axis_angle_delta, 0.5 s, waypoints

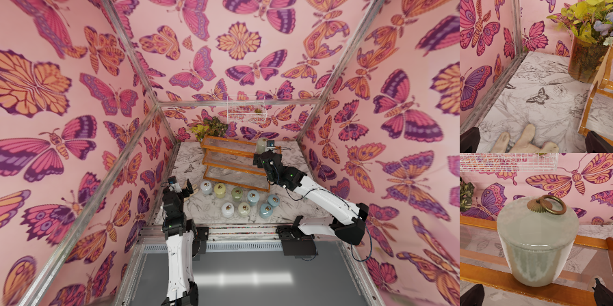R 325 -120 340, 93 -3 -37, -3 -100 2, 94. L 220 359 225, 93 24 -27, 24 -97 0, 93. Camera -114 70 893, 63 0 -77, -1 -100 -1

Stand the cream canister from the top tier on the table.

right position: 6.0 0.3 0.8; rotation: 0.81 0.17 0.56 0.7
left position: 0.3 -0.5 0.1; rotation: 0.04 -0.45 -0.89 2.2; gripper: 9.4
